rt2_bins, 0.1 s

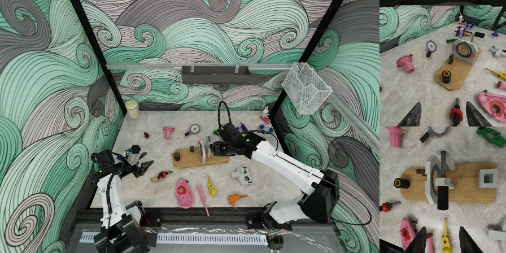R 281 -64 191, 42 30 -86, 16 -95 -26, 41. L 231 272 196, 65 -67 -36, -71 -70 1, 59. Camera -132 66 861, 65 1 -76, 1 -100 0

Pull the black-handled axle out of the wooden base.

0 128 128 128 128 128 128 145 128 128 128 128 128 128 96
